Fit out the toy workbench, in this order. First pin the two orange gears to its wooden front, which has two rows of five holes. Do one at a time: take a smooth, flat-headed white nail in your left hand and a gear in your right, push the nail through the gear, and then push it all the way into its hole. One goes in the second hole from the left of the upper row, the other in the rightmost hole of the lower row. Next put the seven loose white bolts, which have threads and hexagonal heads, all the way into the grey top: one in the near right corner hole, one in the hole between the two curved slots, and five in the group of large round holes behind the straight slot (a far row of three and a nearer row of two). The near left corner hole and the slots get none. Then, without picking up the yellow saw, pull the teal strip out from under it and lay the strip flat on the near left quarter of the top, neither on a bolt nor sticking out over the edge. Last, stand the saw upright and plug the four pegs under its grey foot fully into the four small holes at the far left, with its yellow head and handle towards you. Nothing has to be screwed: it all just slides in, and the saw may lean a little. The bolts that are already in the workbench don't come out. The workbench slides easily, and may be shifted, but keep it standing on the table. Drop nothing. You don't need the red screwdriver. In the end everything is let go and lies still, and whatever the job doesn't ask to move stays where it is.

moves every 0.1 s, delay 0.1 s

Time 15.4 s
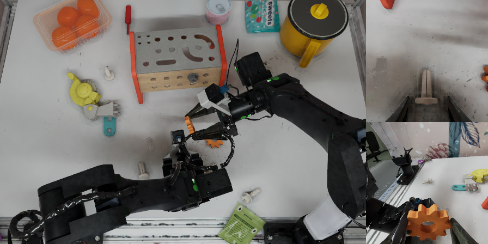C570 R506682306408526469474519595055 L500720300490573568599500515047

R499497499
R499498499
R499498499
R499498499
R499498499
R499498499
R499498499
R499498499
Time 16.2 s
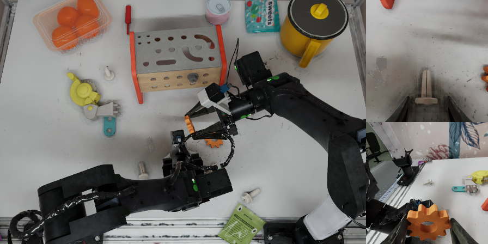C570 R506682305408525469473519594055 L500720300490573568599500515047

hold
hold
hold
hold
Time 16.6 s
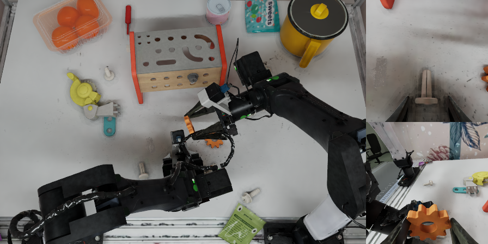C570 R506681305408524469473519594055 L500720300490573568599500515047

hold
R509501501 L500500500500500500460
R518501501 L500500500500500500460
R523500501 L500500500500500500473
R525500500 L500500500500500500476
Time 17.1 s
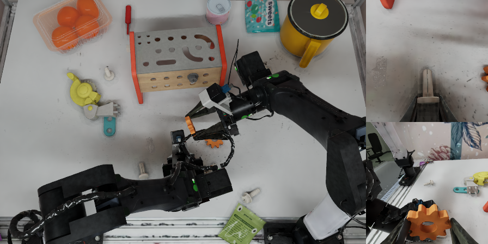C570 R508682306408524468472519594055 L500720300490573568599500515025

R518500497 L501485496499501500476
R511500496 L501471493498501500476
R506499496 L499460490487515495490
R505499499 L500452491477528488490
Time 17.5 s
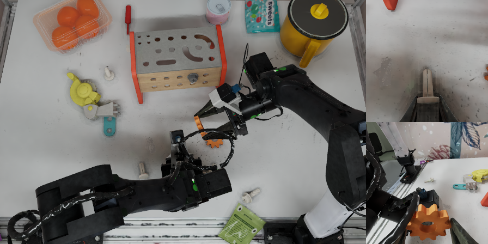C570 R512682305408524468472518594055 L499717298490575566599502513025

R504499500 L497456491477543482490
R504499501 L498466492482552479490
R504499502 L505478488495558479490
R504499502 L513479488505561477490
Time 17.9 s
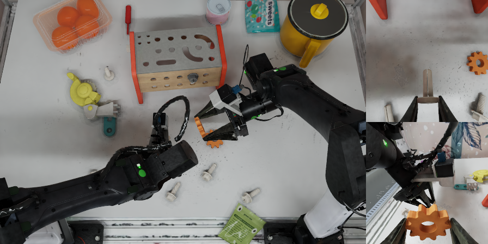C570 R512682305409524468471518594055 L490705298523586546597484481025

R504499502 L520473491518559474490
R504500501 L522465496527555473490
R504500501 L523460498534550474490
R503500501 L522456500539546475490
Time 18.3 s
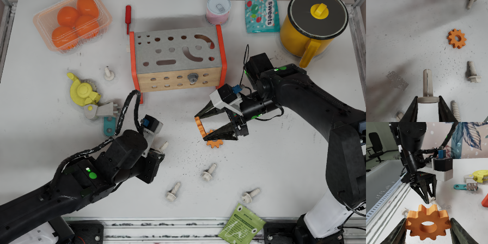C570 R512681305408524468472518594055 L487705296557574535574472439025

R502500501 L520453501543541477490
R502500501 L517452501545537479490
R502500501 L519448504540530482490
R503500501 L520444507534524485490
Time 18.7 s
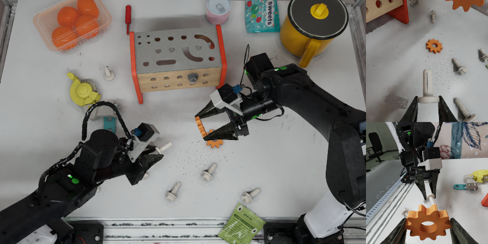C570 R512681305408524468472518594055 L487700296578553533548484414025

R502500501 L526449508525518488490
R502500501 L529457508517513491490
L530463509513509492490
L528469508510507493490
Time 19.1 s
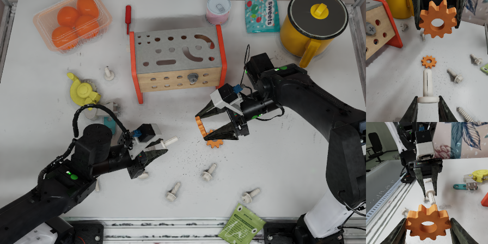C570 R512681305408524468472518594055 L493693299584545530537494407025

L520473506509505494490
L514475506508504494490
L511476506508503494490
L510477505508503494490
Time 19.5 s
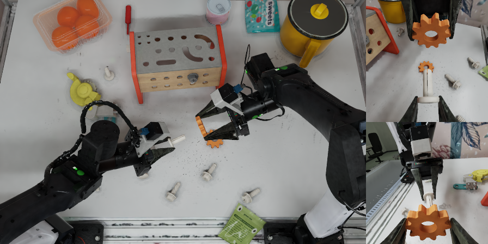C570 R513681305408524468472519594055 L495692299585544529535494406025

L510477505508503494490
L510477505508503494490
L510477505508503494490
L510477504507503494490
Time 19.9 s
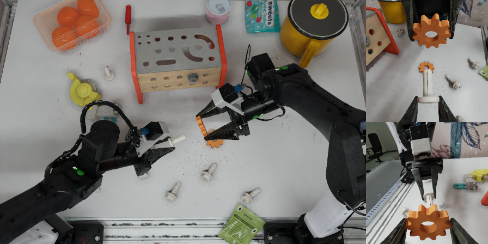C570 R513681305408524468472519594055 L495692299585543529535494406025

L510477504507503494490
L510478504507503495490
L510478504507503495490
L510478504507503495490
L509478504507503495490
L509479504507503495490
L508481503506502495490
L507484502506502496490
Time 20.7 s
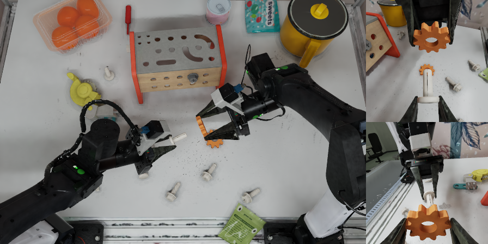C570 R513681305408524468472519594055 L496690300586542529534495406025

L507485502505502496490
L506485502505502496490
L506485503505502496490
L506485503505502496490
L506485503505502496490
L506485503505502496490
L506485503505502496490
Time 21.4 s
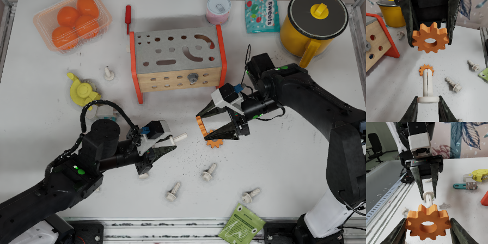C570 R513681305408524468472519594055 L497690300586542529534496406025

L505486502505502496490
L504490500503502497490
L503495498
L502497498
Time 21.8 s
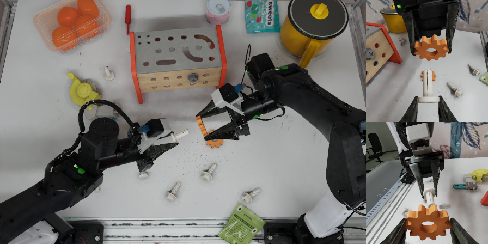C570 R513681305408524468472519594055 L497687301587538531534498406025

L502498498
L502498498
L502498498
L502498498
L502499498
L501499498
L501499497
L501499497
L501499498
L501499498
L506498498
L510496499
L512495500
L510496502
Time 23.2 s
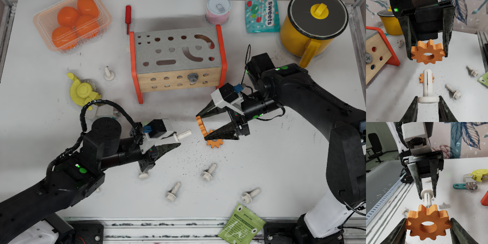C570 R513681305408524468472519594055 L500686300588537528531499405025

L505498503
L501500502
L500501502
hold
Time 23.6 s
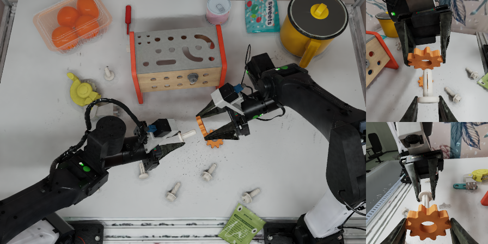C570 R513681305408524468472519594055 L501685300588537528531500405025

hold
L504500503
L508499505
L507498505
L503498504
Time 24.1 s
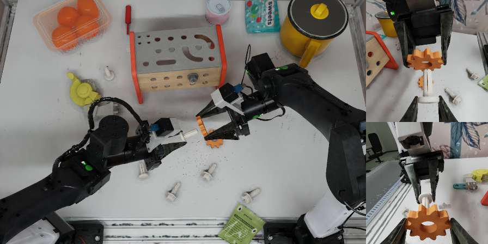C570 R513681305408524468472519594055 L503685301588538528531499405025

L500499502
hold
hold
L505498503
L510497505
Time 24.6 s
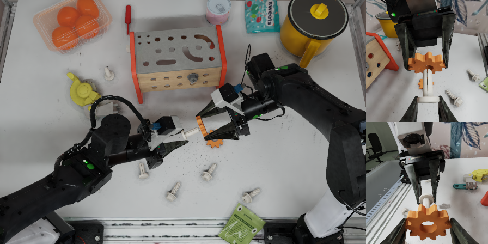C570 R513681305408524468472519594055 L504685302588538529531499405025

L516495507
L517495508
L516496508
L515496508
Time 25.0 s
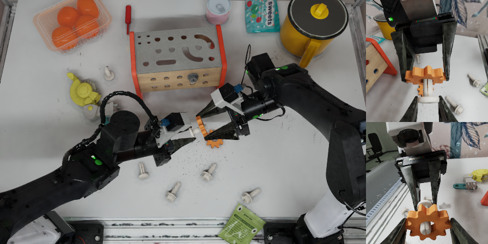C570 R513681305408524468472519594055 L509683303588538528531499405025

L509498506
L504499504
L500500502
hold
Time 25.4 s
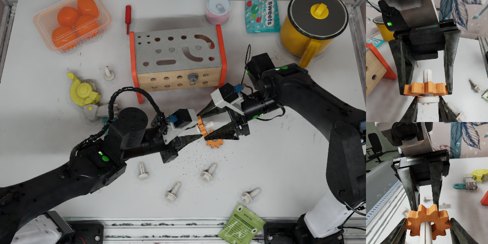C570 R513681305408524468472519594055 L512682304588537529531499405025

hold
R500500500500500500515
R500500500500500500515
R500500500500500500514
hold
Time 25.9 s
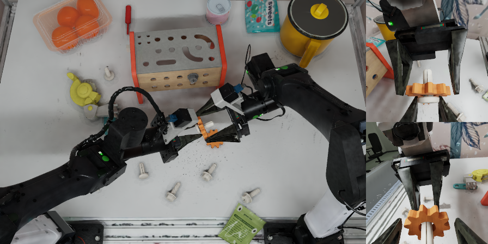C570 R513681305408524468472519594069 L512682304588537529532499405025

hold
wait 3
R509498503
R519495507
R536493509498502495500 L490504497500497501490
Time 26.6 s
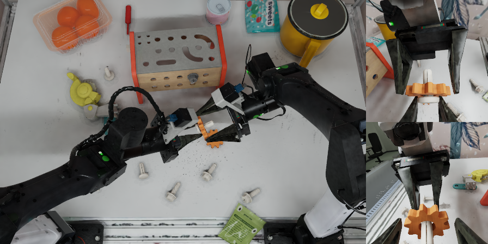C570 R515681307408524469473517595069 L512682305588537529532498405025

R549491506495503489500 L480506494499494501490
R556498486488506474500 L469505501495476503490
R558506469482509461500 L463502509491460505490
R555513452479513452500 L465499523489446507490
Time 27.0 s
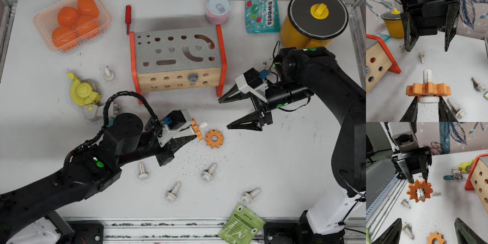C570 R531679311409535477486526596069 L507681304582539541545497411025

R553516447478517447500 L463503535486437509490
R551523448479524445500 L462506547485431510490
R551529453481529444500 L459507551486428511490
R547530461487530448500 L456519550486430512490
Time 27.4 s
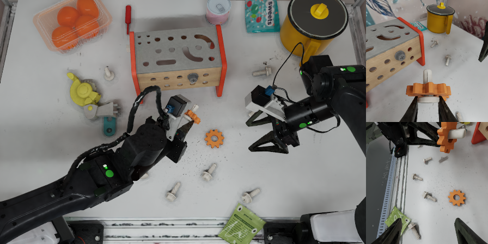C570 R544681294430570483519541589069 L505678315547551572586491450025

R541526470493530453500 L454527546486432513490
R529520483496522466500 L457532534491451511490
R521515493497515478500 L460533522495470510490
R515512501498510487500 L461524509498483508490
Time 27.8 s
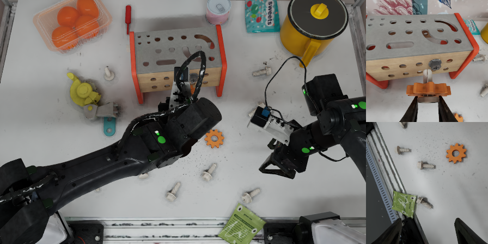C570 R551685286454588490550535580069 L501685328505562578600495498025

R510510500499505491500 L472513504499490506490
R507508499500503493500 L480510500499494506490
R506507499500502494500 L483511498499496507490
R505507498500501495500 L484511498499497507490
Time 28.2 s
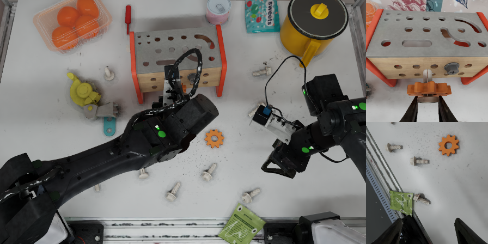C570 R553686287458590491554533577069 L498685330501562579600495504025

R505507498500500496500 L484511498499497507490
R504506498500500496500 L484511498499497507490
R504506498500500496500 L484511498499497507490
R504506498500500496500 L484511498499497507490
R504506498500500496500 L484511498499497507490
R504506498500500496500 L484511498499497507490
R504506498500500496500 L486509499499497506490
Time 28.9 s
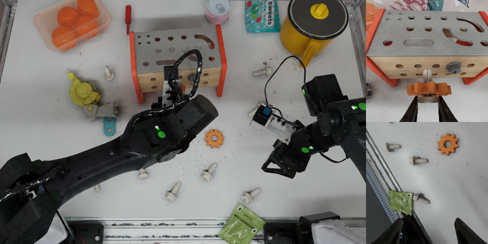C570 R553686286459591491555533577069 L497687329498562579600497505025

R503504499 L490505500499498504490
R502502500 L494503501
L496503500
L497502500
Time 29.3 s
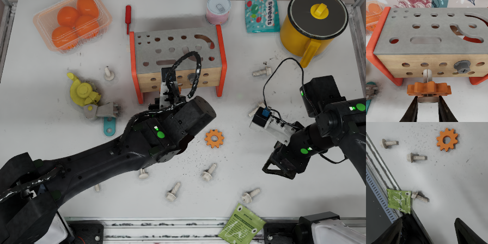C570 R554687286461592490556532577069 L495687330496562578600499506025

L497502500
L497502500
L497502500
L497502500
L497502500
L497502500
L498502500
L499502500
L499501500
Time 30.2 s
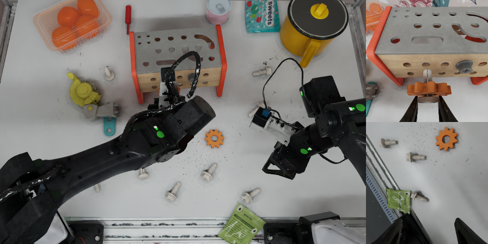C570 R554687286461592491556532577069 L494688330495562578600500506025

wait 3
L499505504
L499508509
L499511511
L501510512
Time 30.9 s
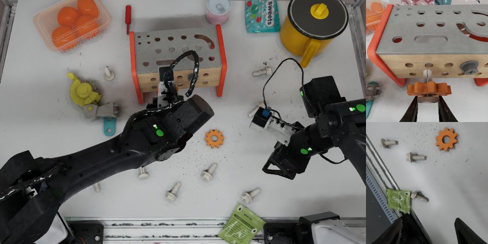C570 R554687286461592491556531577069 L492690331493563578600502508025

L504505508501502498490
L507500505501503497490
L508498503501503497490
L508498502500503497490
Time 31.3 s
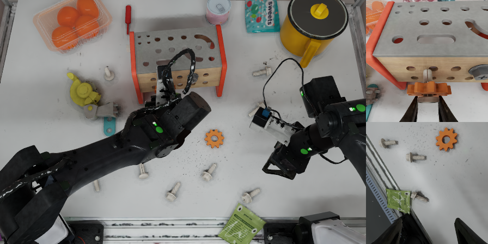C570 R554687286461592491556531577069 L492692333492562578600502509025

L507499501500503497490
L507499501500503497490
L507499501500503497490
L507499501500503497490
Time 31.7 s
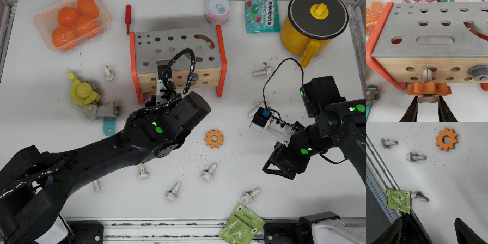C570 R554687286461592491556531577069 L492692333492562578600502508025

L507498501500502497490
L507499500499502497490
L507498500499502497490
L507498501499502497490
L507498501499502497490
L507498500499503497490
L507498501499502497490
L507498500499502497490
L507498500499502497490
L507498501499502497490
L507498501499503497490
L507498500499503497490
L507498500499502497490
L508498500499503497490
L508498500499503497490
L508498500499503497490
L508498500499503497490
L508498500499503497490
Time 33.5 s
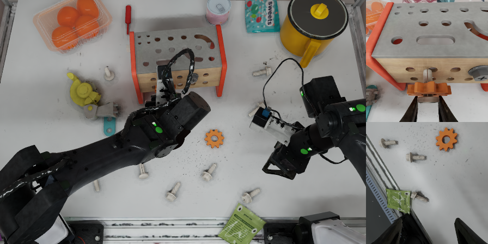C570 R554687286461592491556531577069 L492692333492562578600502508025

L507498500500502498490
L506497501
L505497501
L505496501
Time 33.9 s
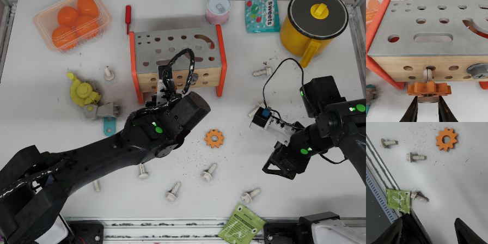C570 R554687286461592491556531577069 L492692333494563578600501507025

L505496501
L505497501
L505497501
L505496501
L505496501
L505497501
L505492498
L506488494
L505489495
L504490498
L504492502502500497490
L503495506502500497490
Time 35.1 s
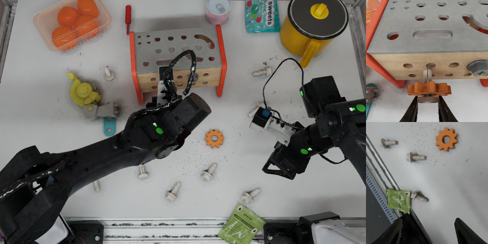C570 R554687286461592491556531577069 L492693332493563577600503506025

L504494505502500497490
L504495504502500497490
L503495503
L503496503
